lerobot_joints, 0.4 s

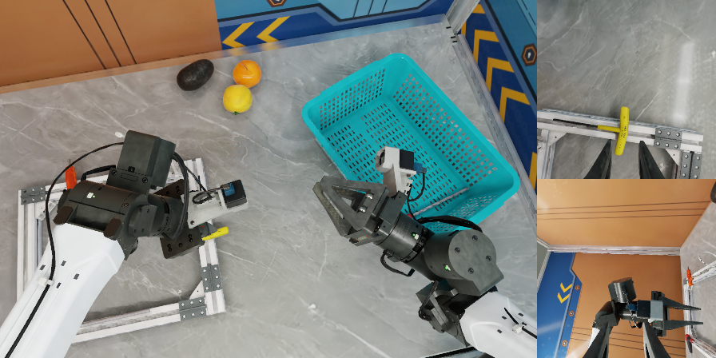R joints 20 74 23 62 -26 96, 319 -109 258, 68 71 18, 10 14 -98, 30. L joints -26 106 89 -58 23 55, 336 68 135, 6 -45 -89, -99 -11 -1, 25. Camera 160 7 774, 34 -8 -94, -20 -98 1
{"right_j1.pos": 20.3, "right_j2.pos": 73.9, "right_j3.pos": 22.7, "right_j4.pos": 61.7, "right_j5.pos": -25.6, "right_j6.pos": 96.2, "right_grip.pos": 32, "left_j1.pos": -26.5, "left_j2.pos": 105.9, "left_j3.pos": 89.4, "left_j4.pos": -58.4, "left_j5.pos": 22.5, "left_j6.pos": 55.0, "left_grip.pos": 26}

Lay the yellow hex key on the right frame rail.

{"done": true}
